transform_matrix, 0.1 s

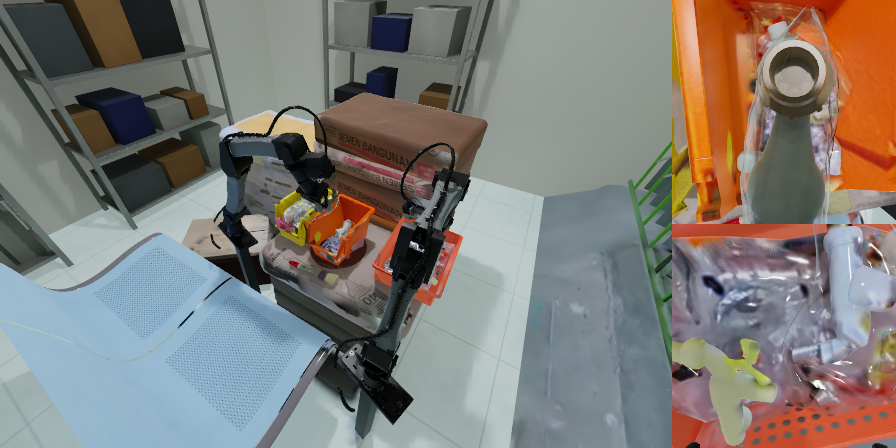R 371 -272 199, 6 15 -99, 99 8 8, 70. L 204 57 242, 39 -11 -91, 14 -98 17, 28. Camera -290 -566 841, 50 56 -66, 74 -67 0
right matrix: -0.091 0.994 0.063 0.371 0.985 0.081 0.154 -0.272 0.148 0.077 -0.986 0.199; gripper: 0.070
left matrix: 0.909 0.138 0.392 0.204 0.194 -0.975 -0.107 0.057 0.368 0.174 -0.914 0.242; gripper: 0.028

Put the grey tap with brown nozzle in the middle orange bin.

right matrix: 0.093 0.989 0.116 0.389 0.986 -0.108 0.125 -0.255 0.136 0.103 -0.985 0.201; gripper: 0.067
left matrix: 0.895 0.210 0.393 0.202 0.244 -0.969 -0.038 0.037 0.373 0.130 -0.919 0.219; gripper: 0.000
